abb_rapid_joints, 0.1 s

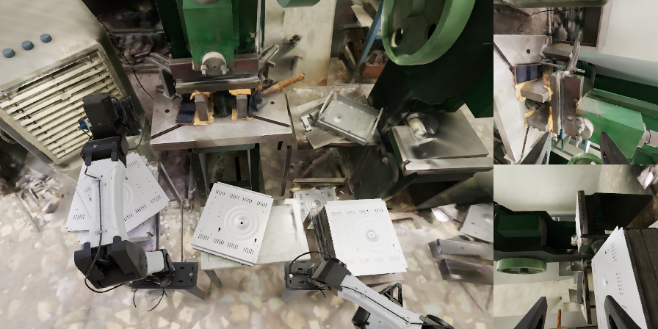R joints -129 161 39 74 -86 42, -22 -548 -100, 75 -66 -5, -4 4 -100, 56. L joints 14 77 82 -29 7 -90, 413 329 361, 91 9 -40, 39 9 92, 47. Camera -136 -17 966, 51 0 -86, 1 -100 0
T_ROB_R: MoveAbsJ [-128.6,161.3,38.7,74.3,-85.8,42.0], vmax, fine, tool0;
T_ROB_R: g_MoveTo 55.9;
T_ROB_L: MoveAbsJ [13.7,76.7,81.7,-28.7,7.4,-90.4], vmax, fine, tool0;
T_ROB_L: g_MoveTo 46.6;

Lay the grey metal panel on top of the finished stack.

Stop;
